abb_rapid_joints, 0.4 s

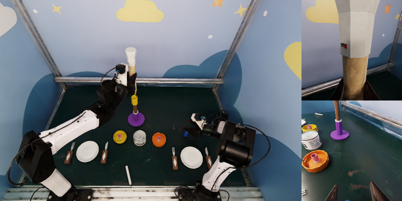R joints -24 104 51 -25 -69 -80, 346 -287 96, 46 82 -35, 88 -47 5, 50. L joints -35 95 76 23 -13 0, 446 19 386, 91 -40 7, -40 -92 1, 31. Camera -125 -53 885, 64 -2 -77, -1 -100 2
T_ROB_R: MoveAbsJ [-24.2,103.5,51.4,-25.3,-68.6,-80.0], vmax, fine, tool0;
T_ROB_R: g_MoveTo 49.9;
T_ROB_L: MoveAbsJ [-35.3,94.6,76.0,23.3,-12.7,0.1], vmax, fine, tool0;
T_ROB_L: g_MoveTo 31.2;

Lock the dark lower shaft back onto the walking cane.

T_ROB_R: MoveAbsJ [-16.4,97.3,50.7,-6.2,-67.7,-57.9], vmax, fine, tool0;
T_ROB_R: g_MoveTo 51.0;
T_ROB_L: MoveAbsJ [-35.4,95.0,72.7,27.5,-12.7,0.0], vmax, fine, tool0;
T_ROB_L: g_MoveTo 0.0;
